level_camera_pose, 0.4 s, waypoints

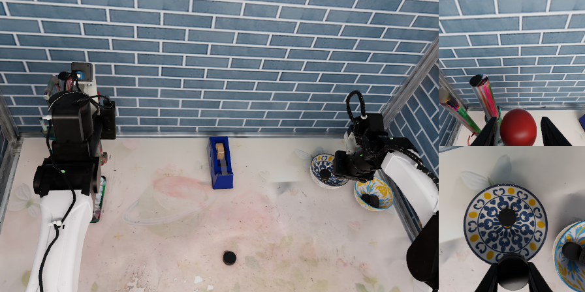R 465 784 589, 5 92 38, 99 0 -12, 33. L -178 536 528, -9 25 96, 100 2 9, 50. Camera 888, 11 77 63, 99 -14 0
R616696397505592538599500488033 L456634382491525596600502509050

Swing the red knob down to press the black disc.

R616695398504592539599500489020 L456632382491523597600500509050
